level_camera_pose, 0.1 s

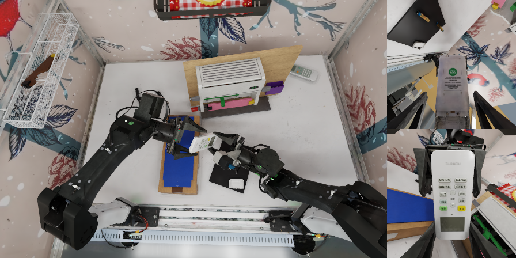R 13 664 238, -85 0 52, 40 -64 66, 54. L -34 623 221, 91 38 -18, 39 -63 67, 81. Camera 853, -7 92 39, 100 8 0
R503666309415500552540436566054 L492656305591538482539437567081

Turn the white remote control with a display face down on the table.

R503666309415500552540436566013 L492655306591538483539436566081
